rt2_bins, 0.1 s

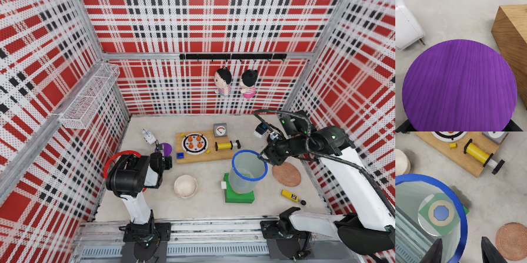R 212 -185 297, 37 33 -87, 67 -74 1, 44. L 381 280 19, 86 0 -51, -1 -100 0, 76. Camera -140 91 837, 66 -2 -75, -2 -100 1

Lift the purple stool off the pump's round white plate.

0 131 131 124 129 128 128 137 128 128 128 128 128 128 0
